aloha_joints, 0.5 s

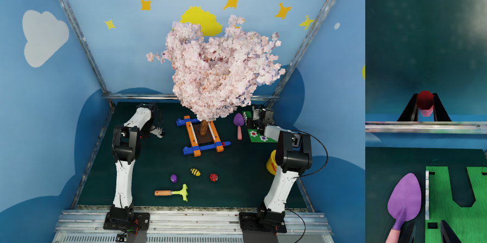R joints -5 119 76 4 -8 -6, 549 -374 69, 78 0 -63, 1 -100 0, 32. L joints -8 133 111 -70 -17 82, 445 293 37, 2 30 -95, -100 1 -2, 17. Camera -126 62 870, 64 0 -77, 1 -100 1
[-0.131, 2.321, 1.935, -1.215, -0.302, 1.429, 0.19, -0.096, 2.080, 1.320, 0.065, -0.138, -0.103, 0.35]

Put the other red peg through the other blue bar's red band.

[-0.131, 2.050, 1.794, -1.265, -0.066, 1.384, 0.00, -0.096, 2.080, 1.320, 0.065, -0.138, -0.103, 0.36]
